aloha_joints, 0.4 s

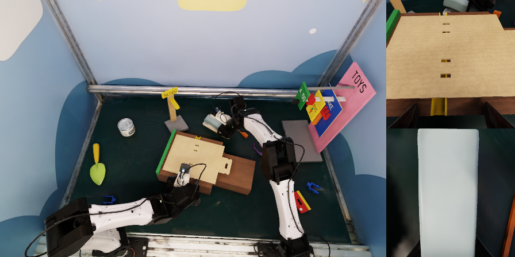R joints 17 143 121 -43 -19 -37, 533 -84 21, 27 42 -86, 84 -54 0, 44. L joints -62 76 34 -4 -37 -33, 235 68 97, 78 -21 -59, -26 -97 0, 81. Camera -100 17 963, 56 4 -83, 4 -100 -1
[-1.081, 1.325, 0.587, -0.078, -0.640, -0.578, 0.82, 0.299, 2.503, 2.103, -0.751, -0.326, -0.638, 0.44]

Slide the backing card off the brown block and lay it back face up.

[-1.081, 1.325, 0.587, -0.079, -0.640, -0.578, 0.81, 0.297, 2.508, 2.107, -0.752, -0.330, -0.638, 0.71]
